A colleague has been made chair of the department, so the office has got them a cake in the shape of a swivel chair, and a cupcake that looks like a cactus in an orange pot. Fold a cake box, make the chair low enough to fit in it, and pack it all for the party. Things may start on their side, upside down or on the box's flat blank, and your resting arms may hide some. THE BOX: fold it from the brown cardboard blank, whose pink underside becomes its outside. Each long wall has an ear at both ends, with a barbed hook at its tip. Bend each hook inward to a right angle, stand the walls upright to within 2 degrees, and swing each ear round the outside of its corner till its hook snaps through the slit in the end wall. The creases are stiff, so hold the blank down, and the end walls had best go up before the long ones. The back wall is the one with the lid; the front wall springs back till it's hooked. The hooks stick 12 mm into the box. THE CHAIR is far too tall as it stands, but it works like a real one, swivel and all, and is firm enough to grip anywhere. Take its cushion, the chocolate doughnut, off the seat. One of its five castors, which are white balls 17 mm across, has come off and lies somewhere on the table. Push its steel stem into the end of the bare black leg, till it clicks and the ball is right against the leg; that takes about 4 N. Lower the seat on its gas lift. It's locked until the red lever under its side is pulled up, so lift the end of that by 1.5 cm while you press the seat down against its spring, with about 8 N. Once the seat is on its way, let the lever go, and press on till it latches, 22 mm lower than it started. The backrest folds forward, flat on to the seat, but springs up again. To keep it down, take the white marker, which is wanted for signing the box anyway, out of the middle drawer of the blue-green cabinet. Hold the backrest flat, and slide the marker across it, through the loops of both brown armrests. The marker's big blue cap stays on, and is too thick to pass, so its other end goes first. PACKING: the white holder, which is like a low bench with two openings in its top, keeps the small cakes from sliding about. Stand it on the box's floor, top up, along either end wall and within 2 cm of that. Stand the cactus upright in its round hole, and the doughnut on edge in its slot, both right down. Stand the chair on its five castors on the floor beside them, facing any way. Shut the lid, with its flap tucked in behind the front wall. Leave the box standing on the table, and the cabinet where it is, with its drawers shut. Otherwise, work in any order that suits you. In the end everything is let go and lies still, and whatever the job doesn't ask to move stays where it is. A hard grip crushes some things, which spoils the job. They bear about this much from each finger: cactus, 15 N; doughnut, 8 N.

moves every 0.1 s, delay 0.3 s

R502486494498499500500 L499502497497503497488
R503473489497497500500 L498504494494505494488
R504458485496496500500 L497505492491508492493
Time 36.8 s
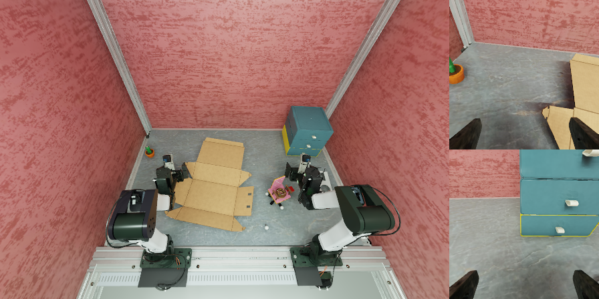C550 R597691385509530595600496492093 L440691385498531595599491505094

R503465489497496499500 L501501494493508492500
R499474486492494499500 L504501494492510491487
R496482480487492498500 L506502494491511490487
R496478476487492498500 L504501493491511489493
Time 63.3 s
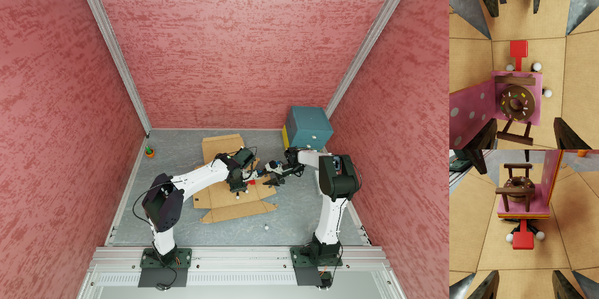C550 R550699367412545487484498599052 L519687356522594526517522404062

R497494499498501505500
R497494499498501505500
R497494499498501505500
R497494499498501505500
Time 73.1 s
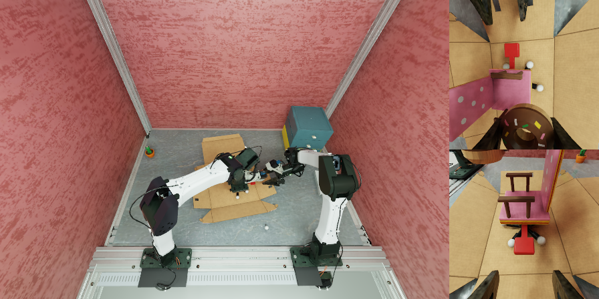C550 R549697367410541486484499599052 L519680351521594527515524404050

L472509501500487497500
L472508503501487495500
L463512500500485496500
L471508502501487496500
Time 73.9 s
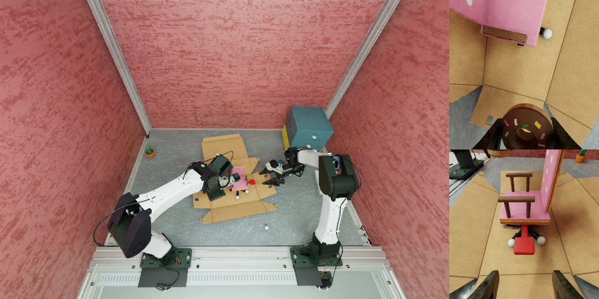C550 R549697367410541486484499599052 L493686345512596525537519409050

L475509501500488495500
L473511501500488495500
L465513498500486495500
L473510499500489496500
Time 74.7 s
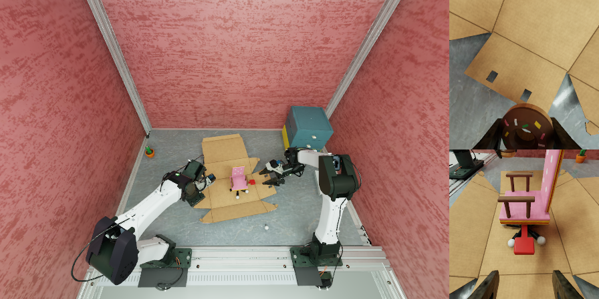C550 R549697367410541486484499599052 L469692342507596527561517423050

L474511499500492496500
L472511500500492496500
L468513498500491496500
L474511499501493497500
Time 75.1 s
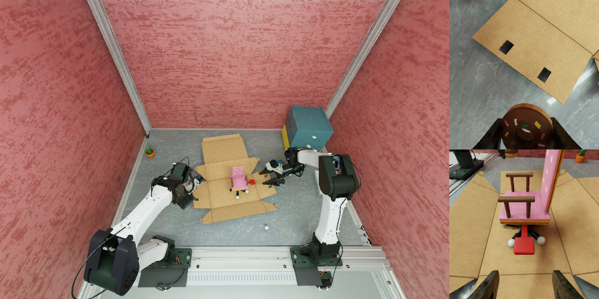C550 R549697367410541486484499599052 L458695340504596526571515431050

L482513501501496497500
L488513503501498497500
L490514504501498497500
L493513504502498497500
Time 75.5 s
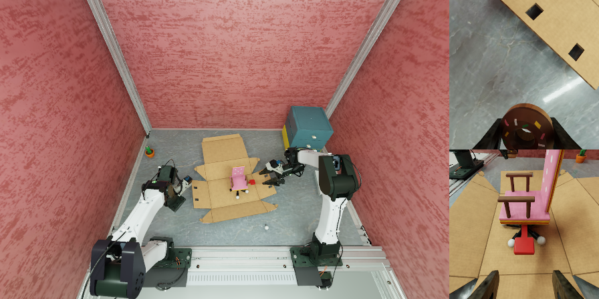C550 R549697367410541486484499599052 L447698338503597525579513440049

L497510504501499497500
L501511505501500497500
L503511505501501497500
L503514505501500497500
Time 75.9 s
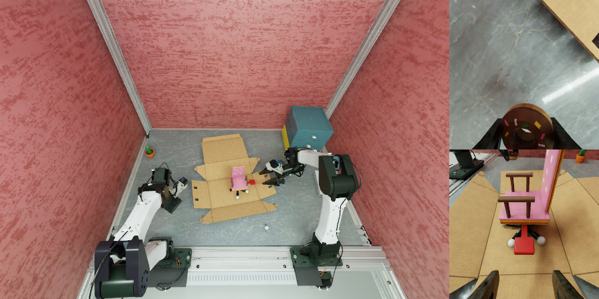C550 R549697367410541486484499599052 L442702338502597525581513443049

L502514504501500497500
L502514505501500497500
L502511505501500497500
L503508505501499497500
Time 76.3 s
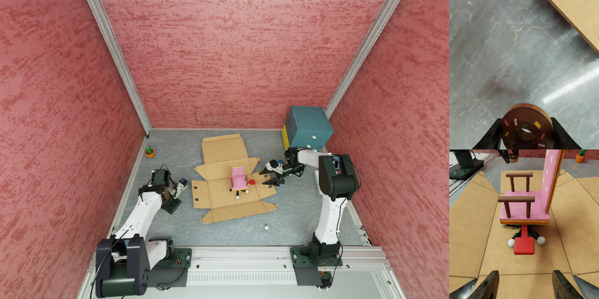C550 R549697367410541486484499599052 L442704338502597525581513442049

L503506505502499497500
L503505504501499497500
L503505503
L502504503
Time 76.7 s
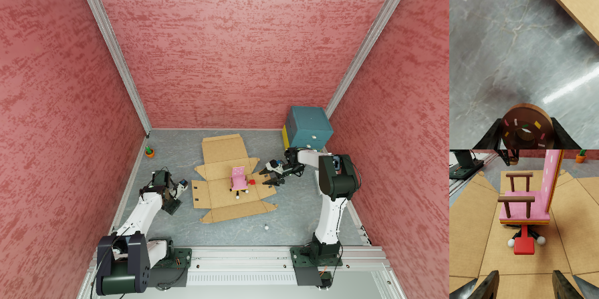C550 R549697367410541486484499599052 L442706338503597525581513442049

L503504503
L503504503
L503504503
L503504503
L502504503
L502504503
L501503502
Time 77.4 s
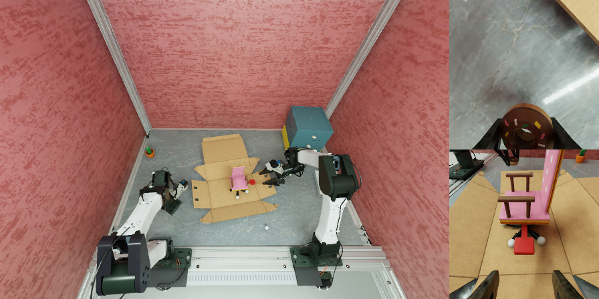C550 R549697367410541486484499599052 L442706338503597525581513442049

L501503501
L501503500
L501503500
L501503500
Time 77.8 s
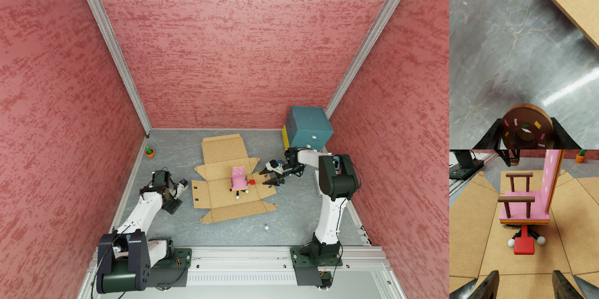C550 R549697367410541486484499599052 L443707339504597526581512442049

L501502500
L501502500
L501502500
L501502500
L501502500
L500502500
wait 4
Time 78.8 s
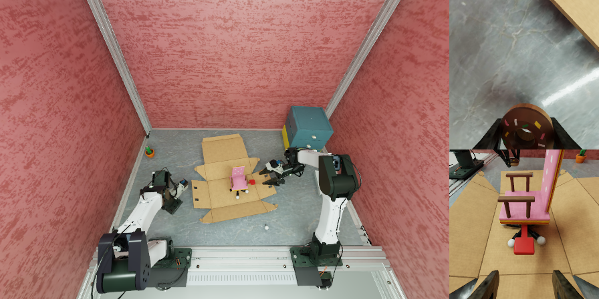C550 R549697367410541486484499599052 L443707339505597526581511442049

L499503499
L499505499
L499507499500500501500
L499507499
L498508500
L498508501
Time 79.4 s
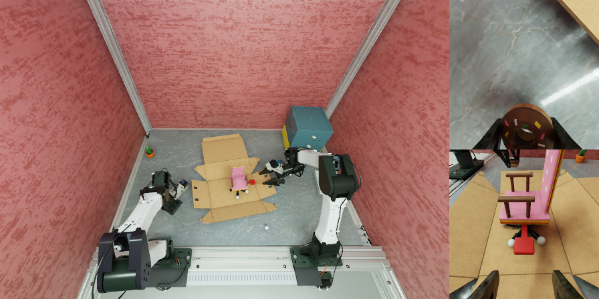C550 R549697367410541486484499599052 L443708338505597526581511443049

L498507502
L499507503
L499507503
L499508503
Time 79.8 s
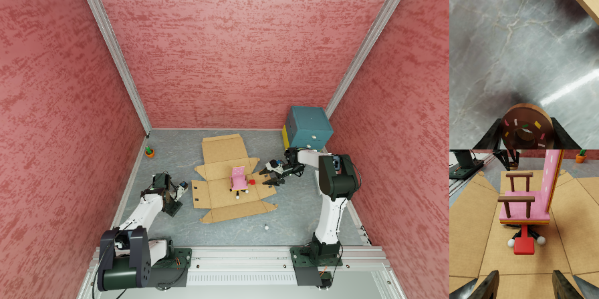C550 R549697367410541486484499599052 L443711337505597525581510443049

L499505503
L499502503
L499499503
L499499502
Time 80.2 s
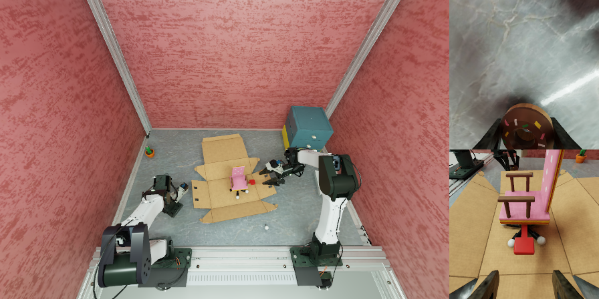C550 R549697367410541486484499599052 L443714337505597525581510443049

hold
L499499501500501502518
L499499501500501502518
L499499501500501502511
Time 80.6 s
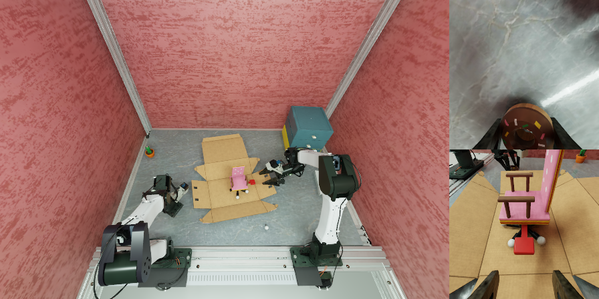C550 R549697367410541486484499599052 L442714338505597526581511443049

L498499500
L498499501
L498499501
L498499500
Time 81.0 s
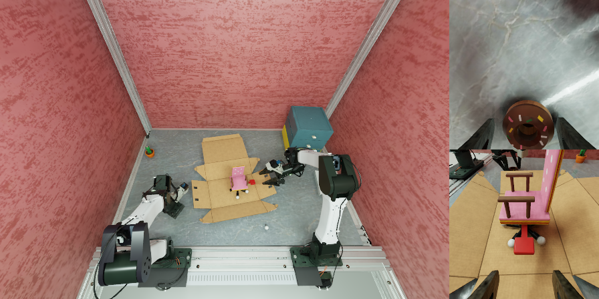C550 R549697367410541486484499599052 L442714338505597525581511443067

L498499501
L498499501
L498499501
L498499501
L498499501
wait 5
R491503498 L501487499
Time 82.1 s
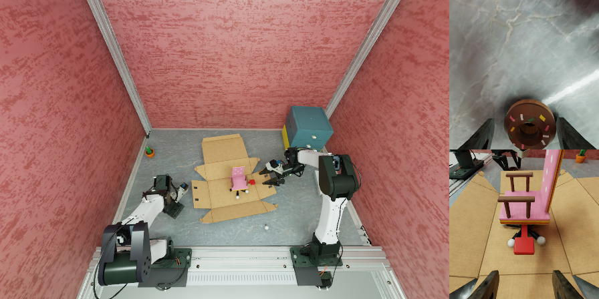C550 R549697367410541486484499599052 L442714338503597525581512443067

R483506496500499501500 L502475498
R485506496 L503465497
R489502496 L503461494
R495498499 L514466494499497499490
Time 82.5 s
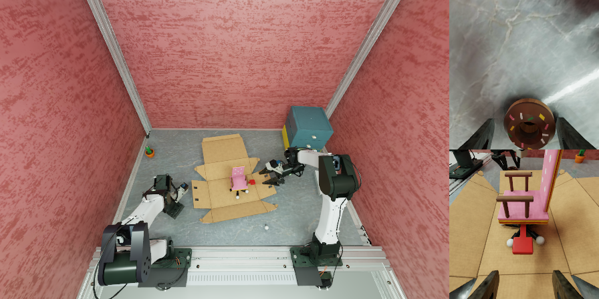C550 R548697367410542487485499599052 L442713338503597525581512443067

R498498498 L524471495498495498490
R499498498 L530474498498492497494
R499498497 L529474502500488496486
R499498497 L528474505501486496486
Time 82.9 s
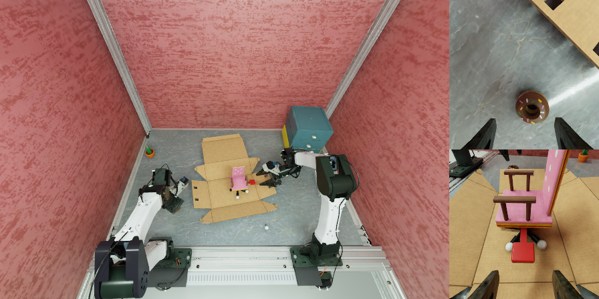C550 R545699367410542486483498599052 L445701340503596529580515441061

R498498497 L529475506501485496492
R498498497 L520482505500486497500
R499498497 L520482506500486497487
R499498496 L522481507500485497487
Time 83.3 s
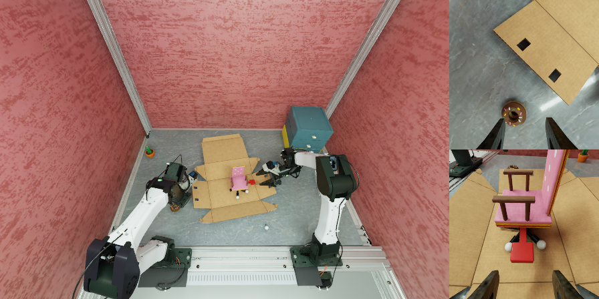C550 R545699367410542486483498599052 L457692342506595531582513444044

R499498496 L530477509502486497493
R499498496 L522481508502488498500
R499497496 L522485509502486498490
R499498496 L524488510502485498490
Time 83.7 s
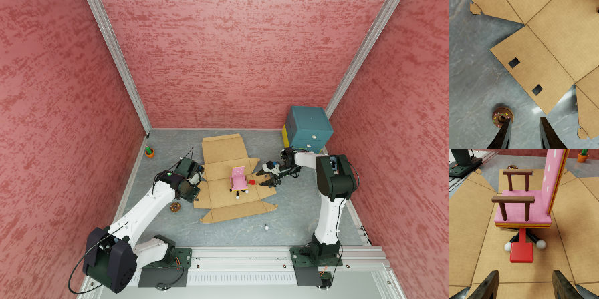C550 R545699367410542486484498599052 L466686344506595532586511450032

R499498496 L532488512503485497494
R499497496 L523490510503487497500
R499497496 L522493512503486497493
R499497496 L526495514504485497494
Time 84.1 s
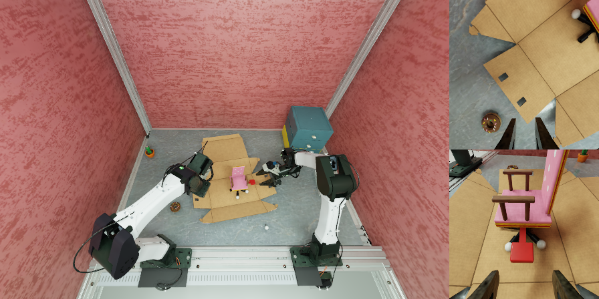C550 R545699367410542486484498599052 L477682347506594534590510457022

R498497496 L536496516505485497500
R498497496 L528496513505488497500
R499497497 L527495516505486496494
R499497497 L529494518506485496494
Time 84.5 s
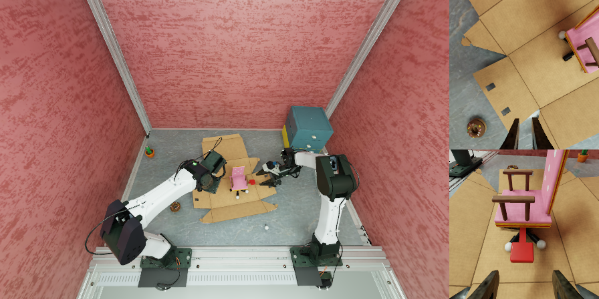C550 R545699367410542486484498599052 L487680350505593536593509465016

R499497497 L537495520506485496500
R499497496 L529497515505488497500
R499497496 L527497516505487496500
R499498497 L526496517506486496500
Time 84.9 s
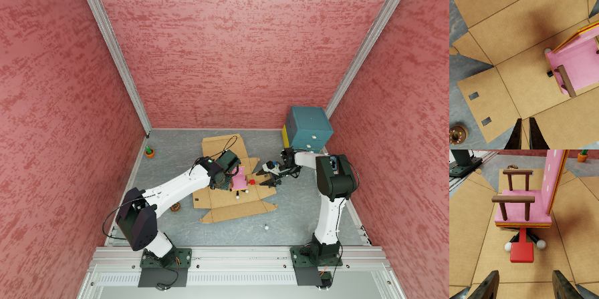C550 R545699367410542486484498599052 L498680353504592539596507474010

R499498497 L530496517506487496500
R499497497 L526498514505488498500
R499497497 L518503511505488498490
R499497498 L510506510505488498490
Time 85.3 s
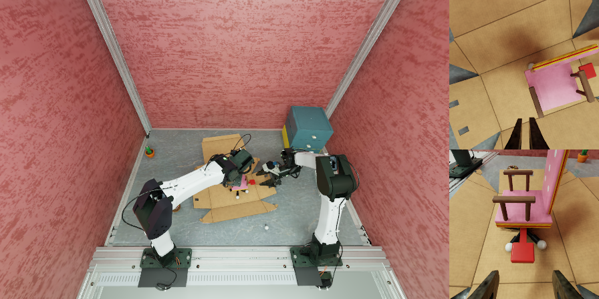C550 R545699366410541486484498599052 L509680357504590542598504483010

R499497498 L506509508504489499500
R499497498 L505508509504490499500
R499497498 L506507508504492499500
R499497497 L506505508504493498500
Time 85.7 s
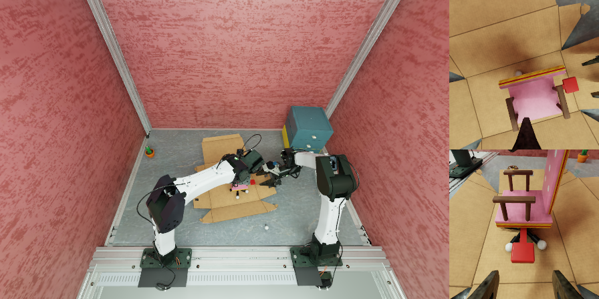C550 R545699366410541486484498599052 L517681359502589545600502491000

R499498498 L506503508505493498500
R499498498 L506503508505493498500
R499497499 L505504508504493499500
R499497499 L503502507504495499500
